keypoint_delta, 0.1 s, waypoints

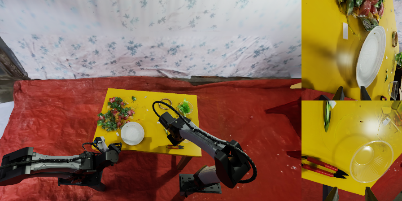R 172 885 341, 24 95 20, 78 -31 55, 36. L -160 926 310, 37 60 71, 51 -77 38, 23. Camera 967, 1 83 55, 100 -2 0

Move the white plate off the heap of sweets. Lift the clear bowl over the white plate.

R500505501513498499503498497 L503501504500501498504495502
